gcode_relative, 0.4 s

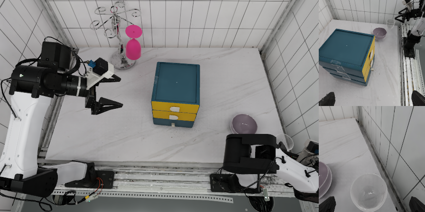R 111 -500 137, 88 -29 -37, -31 -95 0, 93. L 204 137 371, 16 -86 -49, -98 -19 1, 93. Camera -120 -13 870, 49 3 -87, 3 -100 -2

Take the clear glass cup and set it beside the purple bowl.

M2
